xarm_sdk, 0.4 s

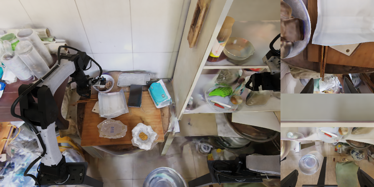R 277 -445 309, 45 0 -89, -1 -100 -1, 92. L 394 321 104, -2 -3 -100, -98 -19 2, 45. Camera -103 29 842, 55 1 -84, -1 -100 -2
right.set_servo_cartesian([277.1, -445.1, 309.1, -179.5, -27.0, -1.1])
right.set_gripper_position(850)
left.set_servo_cartesian([393.6, 320.7, 103.7, 178.7, -1.7, -78.8])
left.set_gripper_position(414)

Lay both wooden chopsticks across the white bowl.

left.set_servo_cartesian([404.9, 315.6, 92.8, 179.3, 0.2, -84.6])
left.set_gripper_position(404)
